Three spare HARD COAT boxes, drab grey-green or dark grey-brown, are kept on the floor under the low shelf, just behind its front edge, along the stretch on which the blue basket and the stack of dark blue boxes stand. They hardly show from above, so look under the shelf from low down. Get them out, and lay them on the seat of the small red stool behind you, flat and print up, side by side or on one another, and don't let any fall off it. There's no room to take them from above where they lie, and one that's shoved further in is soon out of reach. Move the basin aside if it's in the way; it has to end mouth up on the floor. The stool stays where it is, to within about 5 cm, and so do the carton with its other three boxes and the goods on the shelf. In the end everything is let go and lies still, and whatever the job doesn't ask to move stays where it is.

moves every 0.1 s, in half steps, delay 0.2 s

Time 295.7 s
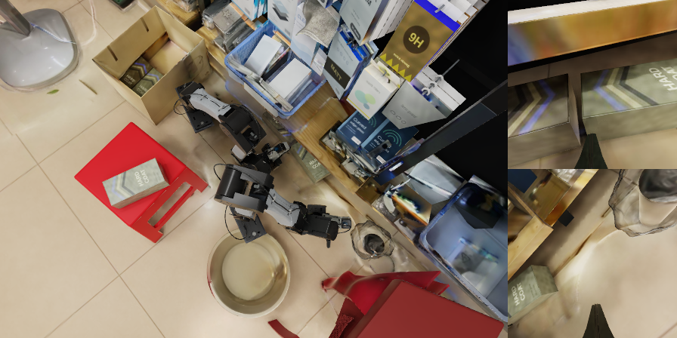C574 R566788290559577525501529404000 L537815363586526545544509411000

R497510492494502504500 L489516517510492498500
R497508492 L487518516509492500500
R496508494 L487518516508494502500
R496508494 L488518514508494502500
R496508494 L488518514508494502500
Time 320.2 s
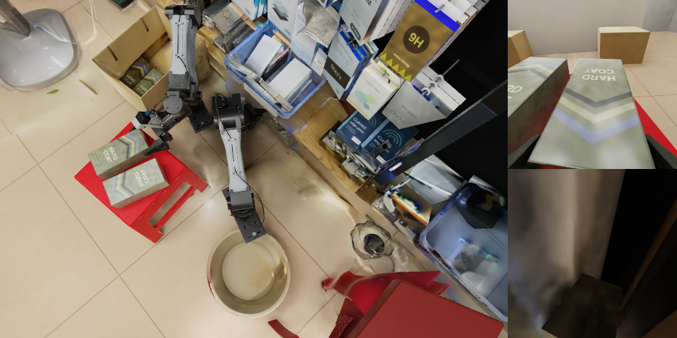C574 R513818409580533549517408534000 L406747343421519441440501580091

R504500493500504496500 L495510506
R504502493500504496500 L495510506
R504502493500504496500 L496510507
R504502491500504496500 L496510507
R504502493500504496500 L495510506
R512500495500510496500 L495510506
R520498496501516494500 L496510507
R530496495502522492500 L496510507
R535494493504526491500 L495510506
R538496474501522494500 L495510506
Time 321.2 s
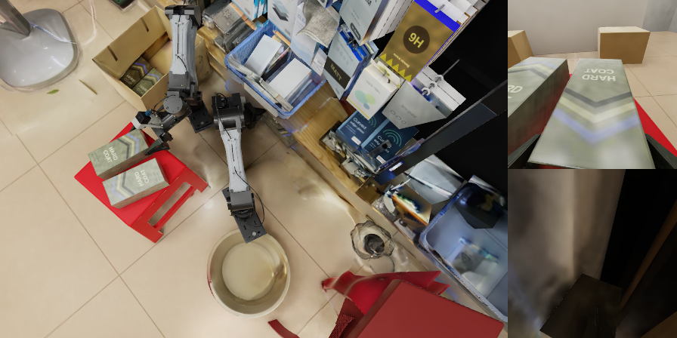C574 R514818409582533547517408535000 L406747343421519441440501580091

R541496458497518496500 L496510507
R545496433490510497500 L496512507
R549496411483506498500 L495512506
R548492408482504500500 L495510506
R539486419484500501500 L496512507
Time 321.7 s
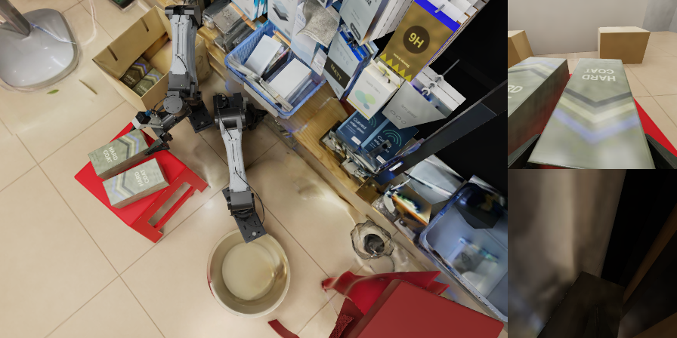C574 R517819405584534542519409536000 L406747343421519441440501580091

R534480428487498503500 L496512507
R535480426485498504500 L496512507
R538482425483500503500 L496512507
R538482425486500502500 L495512506
R538482425486500502500 L496512507
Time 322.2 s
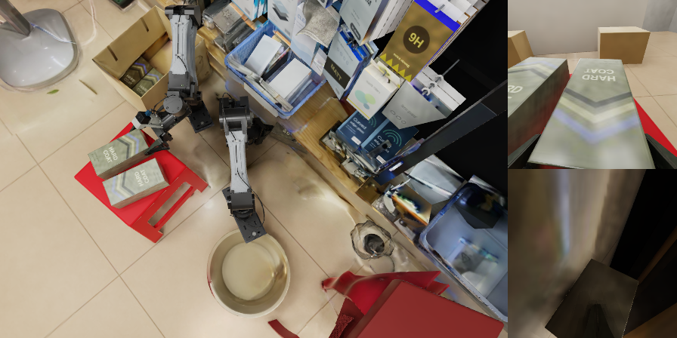C574 R522819388581542540522414546000 L406747343421519441440501580091

R540484424485500504500 L496512507
R542484425485500504500 L497512505
R543484428485500504500 L497514505
R544486430483498503500 L497514505506500501500
R545486433483498503500 L497514505506500501500
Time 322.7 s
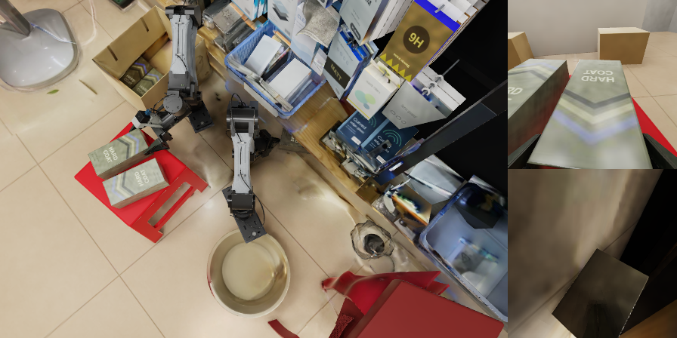C574 R529819374578550537526420554000 L406746343421518441440501580091

R547486434483498503500 L497514505
R547486437483496503500 L497514505506500501500
R552486441484496501500 L497514505506500501500
R555488445484494501500 L498514504
R556488450484492501500 L499514502
